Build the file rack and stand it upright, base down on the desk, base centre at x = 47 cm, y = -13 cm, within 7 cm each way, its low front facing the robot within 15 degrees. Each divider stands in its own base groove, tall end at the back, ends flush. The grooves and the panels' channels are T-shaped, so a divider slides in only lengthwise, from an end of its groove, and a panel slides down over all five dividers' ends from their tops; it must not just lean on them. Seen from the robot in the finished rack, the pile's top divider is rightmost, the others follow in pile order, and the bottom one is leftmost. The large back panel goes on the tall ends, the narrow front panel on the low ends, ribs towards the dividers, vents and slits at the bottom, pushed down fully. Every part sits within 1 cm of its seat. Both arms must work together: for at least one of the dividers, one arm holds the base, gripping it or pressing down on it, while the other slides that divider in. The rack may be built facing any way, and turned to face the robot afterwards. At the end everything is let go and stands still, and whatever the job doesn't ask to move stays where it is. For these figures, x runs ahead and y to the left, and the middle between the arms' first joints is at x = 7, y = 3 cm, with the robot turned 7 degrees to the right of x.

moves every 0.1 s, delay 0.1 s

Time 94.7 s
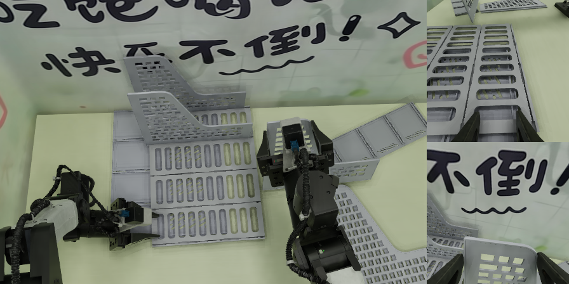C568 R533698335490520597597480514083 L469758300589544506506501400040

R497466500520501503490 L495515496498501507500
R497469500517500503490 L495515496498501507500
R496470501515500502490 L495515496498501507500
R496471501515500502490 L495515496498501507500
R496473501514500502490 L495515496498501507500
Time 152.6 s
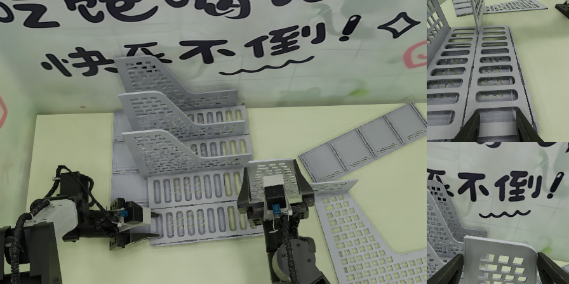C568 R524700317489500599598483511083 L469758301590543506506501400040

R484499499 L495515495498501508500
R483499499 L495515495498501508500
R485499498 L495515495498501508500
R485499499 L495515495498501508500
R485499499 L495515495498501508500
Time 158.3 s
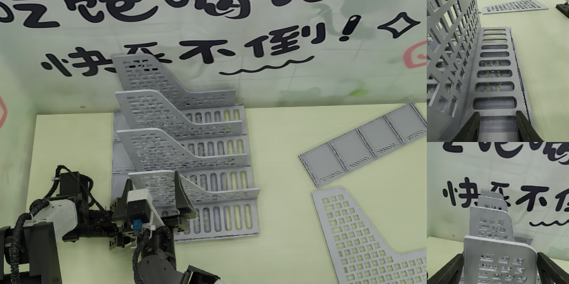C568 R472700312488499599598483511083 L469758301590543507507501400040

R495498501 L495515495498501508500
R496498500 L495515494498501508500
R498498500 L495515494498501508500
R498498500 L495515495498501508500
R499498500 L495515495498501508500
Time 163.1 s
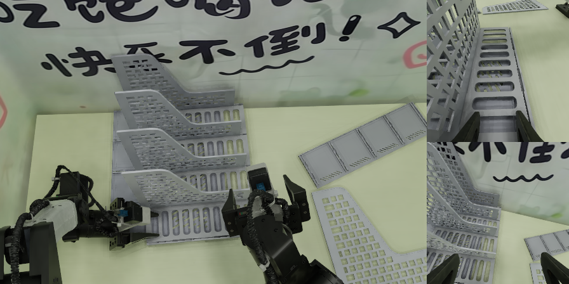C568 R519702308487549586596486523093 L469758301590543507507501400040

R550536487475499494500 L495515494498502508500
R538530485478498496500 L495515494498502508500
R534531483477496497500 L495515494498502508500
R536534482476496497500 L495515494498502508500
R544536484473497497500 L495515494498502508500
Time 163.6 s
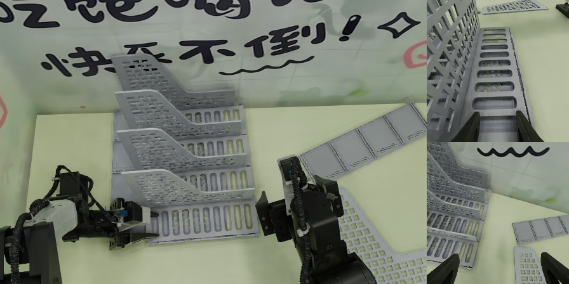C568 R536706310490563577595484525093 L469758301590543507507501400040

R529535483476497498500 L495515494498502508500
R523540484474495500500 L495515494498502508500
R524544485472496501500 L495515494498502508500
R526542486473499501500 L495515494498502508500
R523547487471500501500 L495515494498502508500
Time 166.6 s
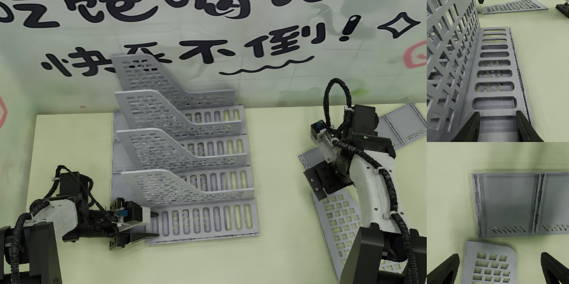C568 R565753327500599512590495543093 L469758301590543507507501400040

R505522462485507502500 L495515495498501508500
R505522462484507502500 L495515495498501508500
R503519466486506502500 L495515494498502508500
R500511476489504501500 L495515495498501508500
R498504481492503501500 L495515495498501508500
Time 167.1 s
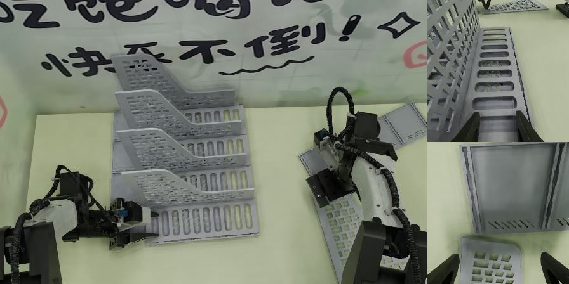C568 R567758322500600505592498540093 L469758301590543507507501400040

R498501487495502501500 L495515495498501508500
R498500491497502501500 L495515495498501508500
R499500495 L495515494498501508500
R500498498 L495515495498501508500
L495515494498501508500
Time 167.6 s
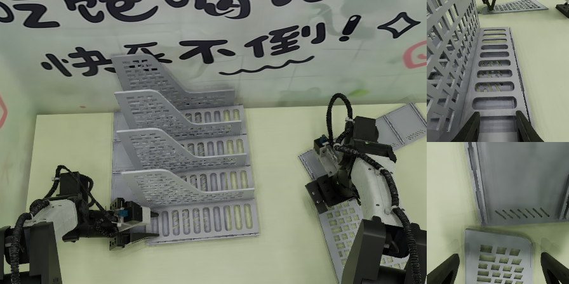C568 R567759318499600499593501537093 L469758301590543507507501400040

R500498501 L495515495498501508500
R500498501 L495515495498501508500
R500498502 L495515495498501508500
R499498502 L495515495498501508500
R500498502 L495515494498501508500
R500498502 L495515495498501508500
R500498502 L495515494498501508500
R500498501 L495515494498502508500
R500498501 L495515495498501508500
L495515495498501508500
R500499501 L495515494498502508500
L495515495498501508500
L495515495498501508500
R499501502 L495515495498501508500
R497504503 L495515495498501508500
R497504504 L495515494498501508500
R498507504 L495515495498501508500
R498509505 L495515495498501508500
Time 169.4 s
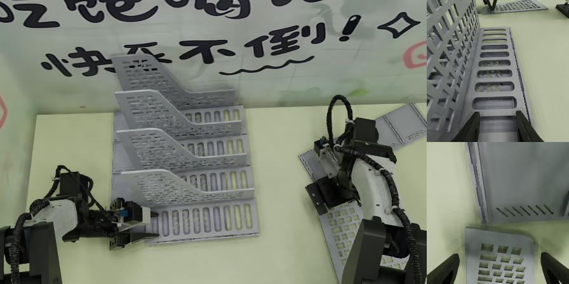C568 R567759317499600498593502537093 L469758301590543507507501400040

R498509506 L495515495498501508500
R498506507 L495515495498501508500
R498505508 L495515495498501508500
R498505507 L495515495498501508500
R498505507 L495515495498501508500
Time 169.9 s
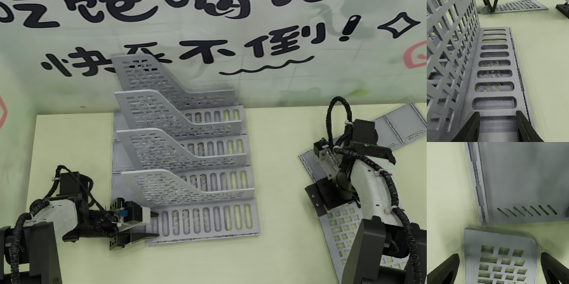C568 R567760317499600498593502537093 L469758301590543507507501400040

R499505507 L495515495498501508500
R499505505 L495515495498501508500
R499505503 L495515495498501508500
R499505501 L495515495498501508500
R499504500 L495515495498501508500
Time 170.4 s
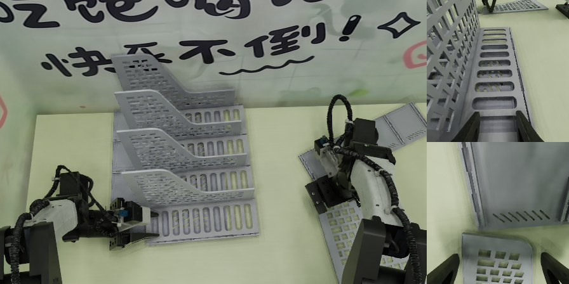C568 R567760318499600501593500536093 L469758301590543507507501400040

R499504499 L495515495498501508500
R499503499 L495515495498501508500
L495515495498501508500
L495515495498501508500
L495515495498501508500
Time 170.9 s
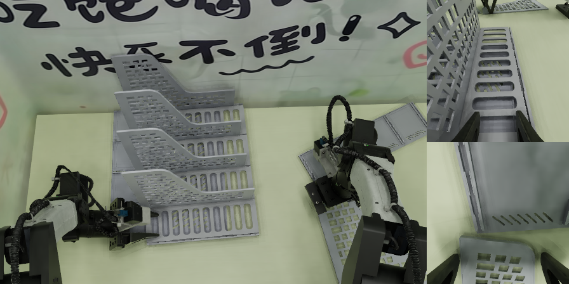C568 R567761318499600499593501536093 L469758301590543507507501400040

L495515495498501508500
R499500500 L495515495498501508500
R500501500 L495515495498501508500
L495515495498501508500
L495515495498501508500
L495515494498501508500
L494515495498501508500
L494515495498501508500
L495515494498502508500
L495515494498502508500
L495515494498502508500
R500500500500499500477 L495515494498502508500
R500500500500499500477 L495515494498502508500
R500500500500499500487 L495515494498502508500
R500500499499500500487 L495515494498502508500
R500500500500500500487 L495515494498502508500
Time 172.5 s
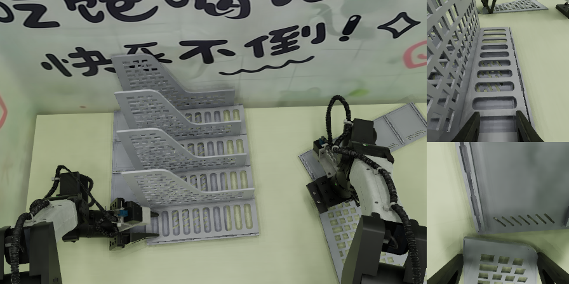C568 R567762318499600499593501536083 L469758301590543507507501400040

L495515494498502508500
L495515494498502508500
L495515494498502508500
L495515494498502508500
L495515494498502508500
L495515494498502508500
L495515494498502508500
L495515494498502508500
L495515494498502508500
R500495501501500499490 L495515494498502508500
R500491503503500499490 L495515494498502508500
R500485505506500499490 L495515494498502508500
R500478506508500499490 L495515494498502508500
R501470508510500498490 L495515494498502508500
R501463509511500498490 L495515494498502508500
R501456508511500499490 L495515494498502508500
R500451506511500500490 L495515494498502508500
R498443503512500503490 L495515494498502508500
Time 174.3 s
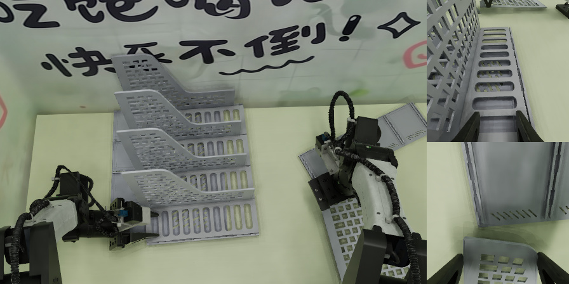C568 R567755320501600507593497536083 L469758301590543507507501400040

R497436501515500505490 L495515494498502508500
R492432498518499507490 L495515494498502508500
R491431495520500508490 L495515494498502508500
R488431492522500508490 L495515494498502508500
R485432491523500507490 L495515494498502508500
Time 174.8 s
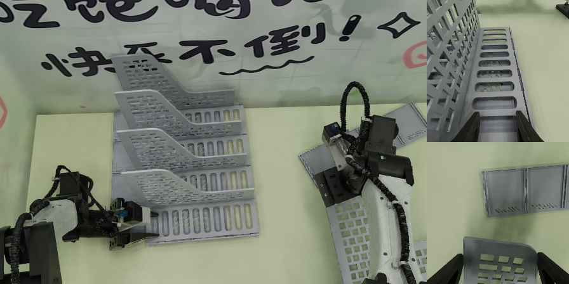C568 R565737321496597525593495536083 L469758301590543507507501400040

R481435488523501507490 L495515494498502508500
R478440485523501507490 L495515494498502508500
R475446482522502507490 L495515494498502508500
R473449481522503507490 L495515494498502508500
R471450483523503507490 L495515494498502508500
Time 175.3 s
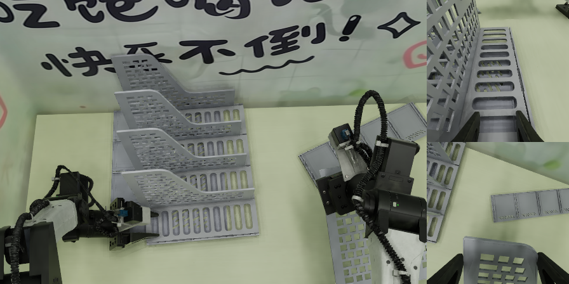C568 R560715316492586551594490533083 L469758301590543507507501400040

R470450485524503507490 L495515494498502508500
R471451486526504507490 L495515494498502508500
R473451489527505506490 L495515494498502508500
R477453490529506505490 L495515494498502508500
R480453492530507505490 L495515494498502508500
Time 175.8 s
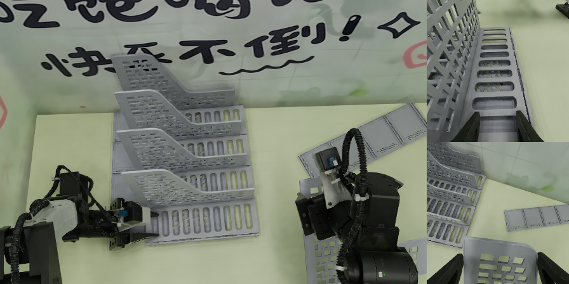C568 R546702307485571569594489532083 L469758301590543507507501400040

R484456493530508505490 L495515494498502508500
R486456494531509505490 L495515494498502508500
R489457495532510506490 L495515494498502508500
R491458496533511507490 L495515494498502508500
R496459497534512508490 L495515494498502508500
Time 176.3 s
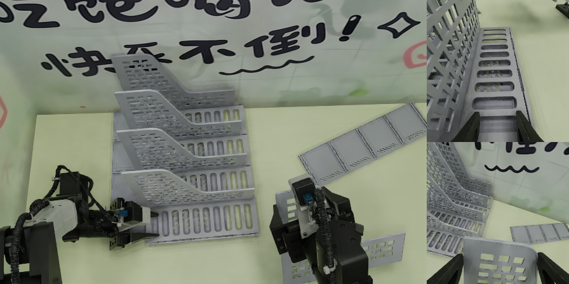C568 R535696301482552584594482531083 L469758301590543507507501400040

R499459498535513509490 L495515494498502508500
R503460500535513510490 L495515494498502508500
R506460500534512512490 L495515494498502508500
R510461501532511513490 L495515494498502508500
R511463500529509512490 L495515494498502508500
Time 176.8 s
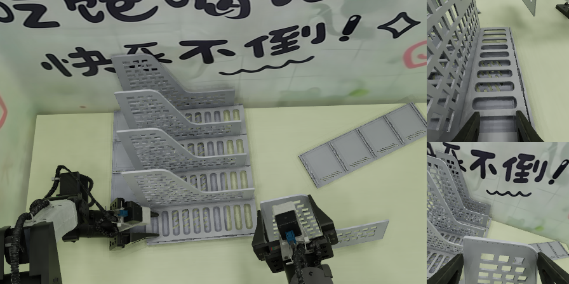C568 R529695298484525596594476522083 L469758301590543507507501400040

R511468499524508511490 L495515494498502508500
R510471498520506510490 L495515494498502508500
R509478498516505510490 L495515494498502508500
R509483498513504509490 L495515494498502508500
R508485497511503509490 L495515494498502508500
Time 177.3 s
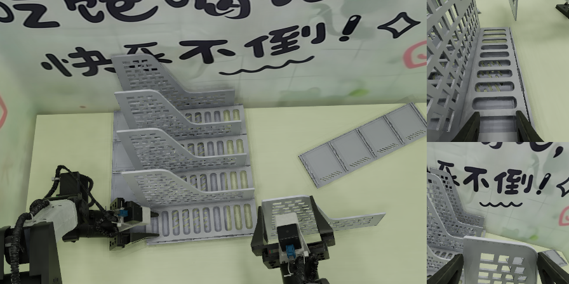C568 R530696299488509599596476514083 L469758301590543507507501400040

R507484497510502508490 L495515494498502508500
R507483496510502508490 L495515494498502508500
R506484497509501508490 L495515494498502508500
R506485497509501508490 L495515494498502508500
R506486497509501508490 L495515494498502508500
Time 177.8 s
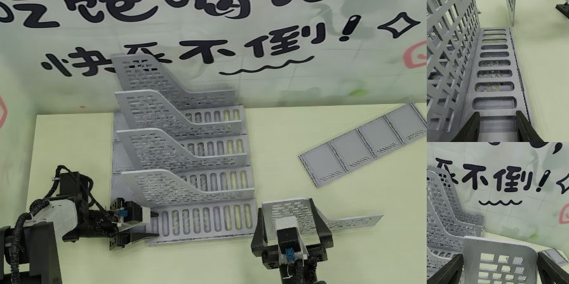C568 R530699299488507599596476513083 L469758301590543507507501400040

R505486497509501508490 L495515494498502508500
R505483497508501508490 L495515494498502508500
R505479497508501508490 L495515494498502508500
R505477497509501508490 L495515494498502508500
R505477497509501508490 L495515494498502508500
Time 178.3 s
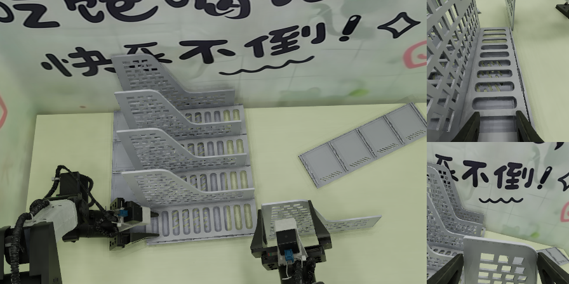C568 R530702299488507599596476513083 L469758301590543507507501400040

R506477497508501508490 L495515494498502508500
R505478497508501507490 L495515494498502508500
R505481498507501506490 L495515494498502508500
R503486499505501504490 L495515494498502508500
R503489500504501504490 L495515494498502508500
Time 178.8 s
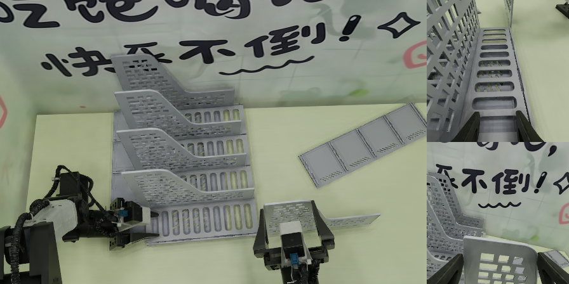C568 R531699298488503599597479512083 L469758301590543507507501400040

R501491499503501504490 L495515495498502508500
R501494500502501502490 L495515494498502508500
L495515494498502508500
L495515495498502508500
R499503500 L495515495498502508500
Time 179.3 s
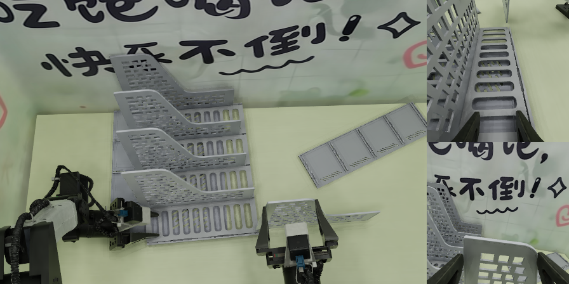C568 R531695298490498599598483510083 L469758301590543507507501400040

R499503500 L495515495498502508500
R499503500 L495515494498502508500
R499503500 L495515495498501508500
R499503500 L495515495498501508500
R499503500 L495515495498502508500
R499503500 L495515494498502508500
R499503500 L495515495498501508500
R499502500 L495515495498501508500
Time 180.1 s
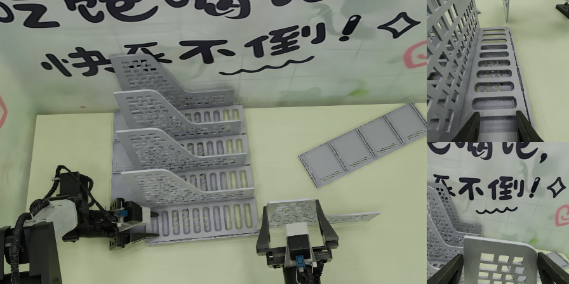C568 R532695298490498600598483509083 L469758301590543507507501400040

L495515495498502508500
L495515494498501508500
L495515495498501508500
L495515495498501508500
L495515495498502508500
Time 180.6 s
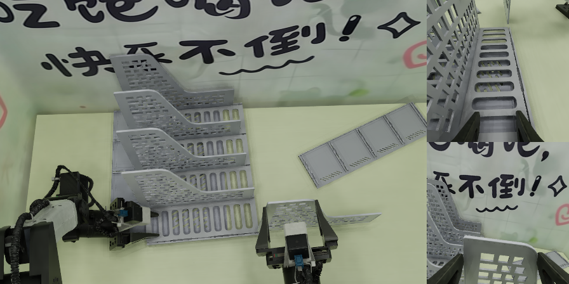C568 R532696298490499600598482509083 L469758301590543507507501400040

L495515495498501508500
R498499498 L495515495498501508500
R497500497 L495515495498501508500
R498502497 L495515495498501508500
R502504499 L495515495498501508500
R505503500 L494515495498501508500
R505503500 L495515495498501508500
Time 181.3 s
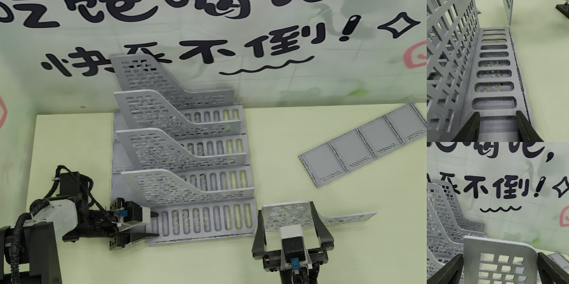C568 R530696297487499599598481512083 L469758301590543507507501400040

R504503500 L495515495498502508500
R504503500 L495515494498502508500
R504503500 L495515495498501508500
R503503500 L495515495498502508500
R503503500 L495515494498502508500
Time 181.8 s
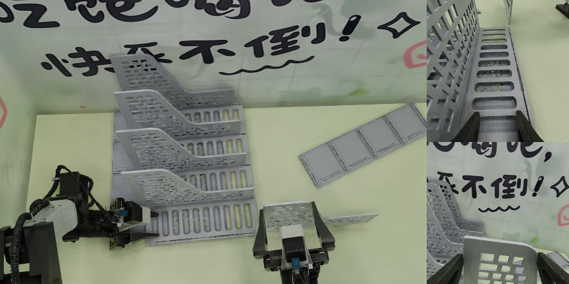C568 R530696297489499599598481511083 L469758301590543507507501400040

R502504500 L495515495498501508500
R501503500 L495515495498501508500
L495515494498502508500
L495515494498502508500
L495515495498502508500
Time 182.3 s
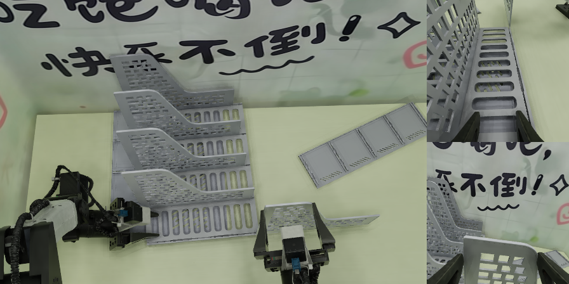C568 R531698297490500599598481510083 L469758301590543507507501400040

L495515494498502508500
L495515495498501508500
L495515495498501508500
L495515495498502508500
L495515494498502508500
R499499501 L495515495498501508500
R499499502 L495515495498501508500
R499501502 L495515495498501508500
R498503502 L495515495498501508500
R498506502 L495515495498501508500
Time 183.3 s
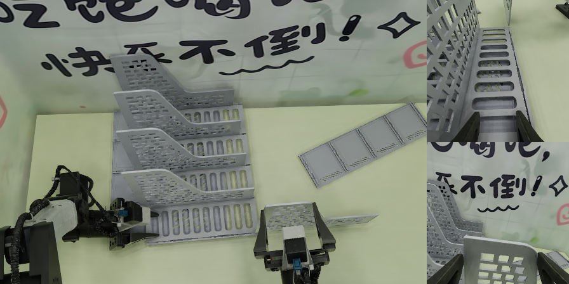C568 R531697297490499599598482510083 L469758301590543507507501400040

R498506501 L495515495498502508500
R499504501 L495515495498501508500
R499502501 L495515495498501508500
L495515495498501508500
L495515495498501508500
